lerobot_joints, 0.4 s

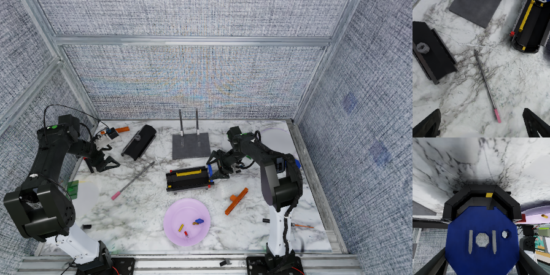R joints 16 118 88 -54 -45 98, 359 -83 87, -12 70 -70, -99 -16 0, 75. L joints 16 98 92 -72 32 68, 359 316 200, 31 -46 -83, -83 -56 0, 95. Camera -126 -51 887, 65 -1 -76, -1 -100 1
{"right_j1.pos": 15.8, "right_j2.pos": 117.8, "right_j3.pos": 87.8, "right_j4.pos": -54.3, "right_j5.pos": -45.1, "right_j6.pos": 98.4, "right_grip.pos": 79, "left_j1.pos": 15.7, "left_j2.pos": 97.9, "left_j3.pos": 91.7, "left_j4.pos": -72.4, "left_j5.pos": 31.6, "left_j6.pos": 68.5, "left_grip.pos": 100}

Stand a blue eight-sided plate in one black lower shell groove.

{"right_j1.pos": 15.8, "right_j2.pos": 118.2, "right_j3.pos": 87.0, "right_j4.pos": -52.9, "right_j5.pos": -45.1, "right_j6.pos": 98.4, "right_grip.pos": 77, "left_j1.pos": 15.7, "left_j2.pos": 97.9, "left_j3.pos": 91.7, "left_j4.pos": -72.4, "left_j5.pos": 31.6, "left_j6.pos": 68.5, "left_grip.pos": 100}
